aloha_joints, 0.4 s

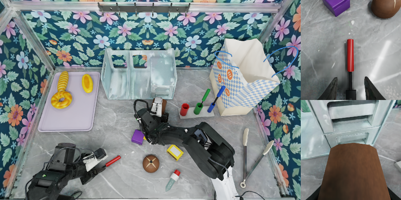R joints 44 123 70 7 48 38, 435 -52 41, 85 -20 -50, -22 -97 1, 73. L joints -8 42 19 -37 31 42, 164 198 61, 33 -55 -77, -86 -51 -1, 43. Camera -5 -2 853, 53 -1 -85, 0 -100 1
[-0.145, 0.728, 0.338, -0.642, 0.549, 0.733, 0.46, 0.771, 2.145, 1.222, 0.119, 0.830, 0.656, 0.79]

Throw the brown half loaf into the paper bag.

[-0.605, 0.868, 0.499, -0.655, 0.291, 0.259, 0.48, 0.735, 1.863, 1.165, -0.058, 0.809, 0.611, 0.68]
